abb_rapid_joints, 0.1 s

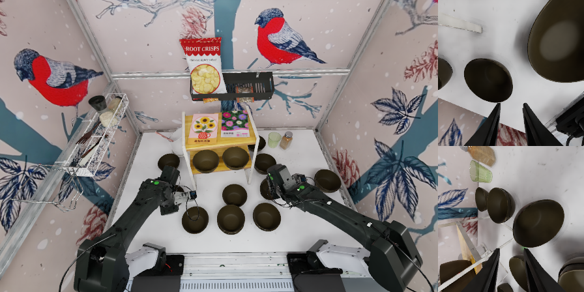R joints 34 71 44 -25 21 102, 303 -176 145, 69 2 -73, -70 -25 -67, 35. L joints -15 68 47 -59 -6 61, 213 269 106, 20 6 -98, -94 -25 -21, 35. Camera -119 51 897, 64 1 -77, -1 -100 -2
T_ROB_R: MoveAbsJ [34.2,70.7,44.2,-24.7,21.3,101.6], vmax, fine, tool0;
T_ROB_R: g_MoveTo 35.1;
T_ROB_L: MoveAbsJ [-14.6,67.8,47.1,-58.6,-6.2,61.0], vmax, fine, tool0;
T_ROB_L: g_MoveTo 35.0;

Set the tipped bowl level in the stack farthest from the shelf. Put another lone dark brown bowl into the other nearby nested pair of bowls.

T_ROB_R: MoveAbsJ [34.2,71.3,43.6,-24.2,22.6,102.0], vmax, fine, tool0;
T_ROB_R: g_MoveTo 35.7;
T_ROB_L: MoveAbsJ [-14.5,67.6,47.0,-58.7,-5.9,60.9], vmax, fine, tool0;
T_ROB_L: g_MoveTo 35.6;
